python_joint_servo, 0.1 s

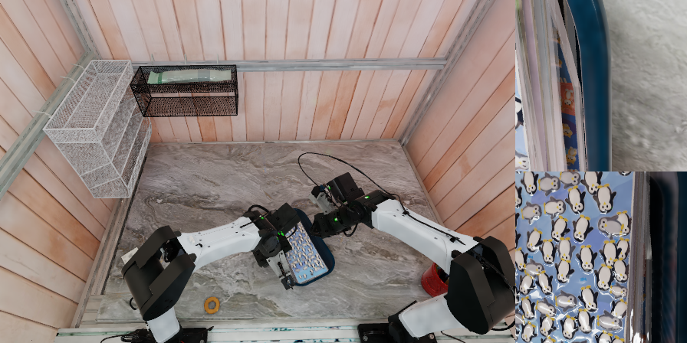R joints 26 86 58 -41 -20 10, 272 -110 112, 15 45 -88, 36 -86 -37, 12. L joints -53 100 67 -43 3 103, 213 9 68, 11 -23 -97, -39 89 -25, 8. Camera -108 68 874, 63 -1 -78, -2 -100 -1
right.servo_j([0.453, 1.502, 1.018, -0.720, -0.343, 0.181])
right.gripper.move(0.012)
left.servo_j([-0.923, 1.739, 1.168, -0.742, 0.054, 1.800])
left.gripper.move(0.008)

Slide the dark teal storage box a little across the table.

right.servo_j([0.450, 1.484, 1.006, -0.716, -0.341, 0.180])
right.gripper.move(0.011)
left.servo_j([-0.917, 1.737, 1.164, -0.729, 0.062, 1.803])
left.gripper.move(0.000)
